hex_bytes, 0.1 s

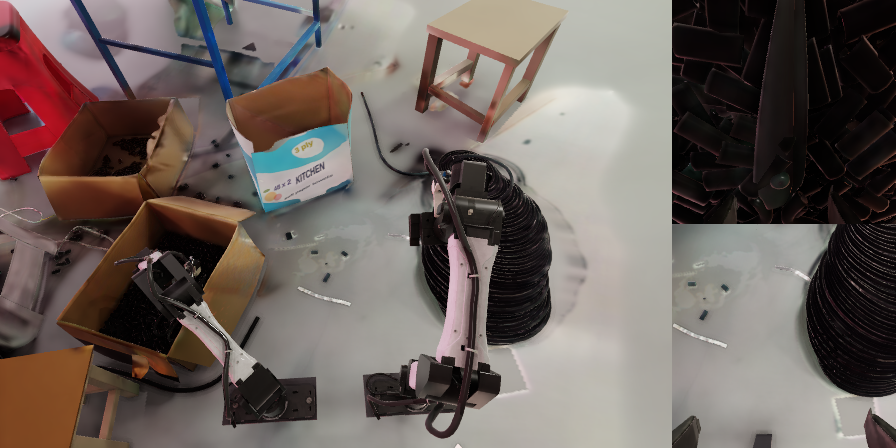R 200 671 433, -1 88 47, 100 0 2, 92. L -516 1120 467, 3 100 -2, 96 -3 -29, 50. Camera 1165, -2 83 56, 100 2 0

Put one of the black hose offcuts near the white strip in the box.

800800800800800800000800800800800800800738
